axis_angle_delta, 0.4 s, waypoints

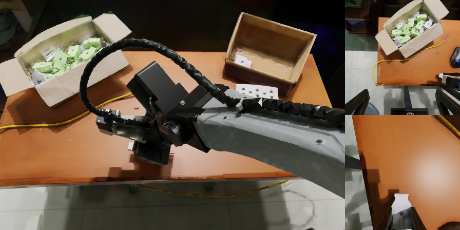R 238 60 48, 8 47 -88, 98 -20 -1, 26. L 274 277 303, 45 0 -89, 2 -100 1, 93. Camera 54 5 553, 45 -3 -89, -3 -100 2

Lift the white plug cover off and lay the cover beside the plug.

right position: 0.7 1.5 -1.7; rotation: 0.54 -0.67 -0.51 1.5; gripper: 2.0
left position: 0.0 0.0 0.0
